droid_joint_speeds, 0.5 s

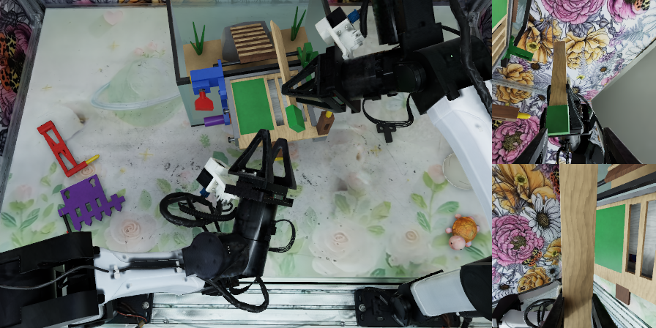R joints 19 93 98 -61 -48 34, 315 -61 309, 12 83 -55, 7 -56 -82, 25. L joints -76 95 43 85 -59 -89, 230 -26 304, 94 -22 27, -13 51 85, 55. Camera -1 3 844, 34 2 -94, 1 -100 -2

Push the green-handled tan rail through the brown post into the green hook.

[0.00, 0.00, 0.00, 0.00, 0.00, 0.00, 1.00, -0.01, 0.11, 0.07, 0.05, 0.00, -0.17, 0.41]
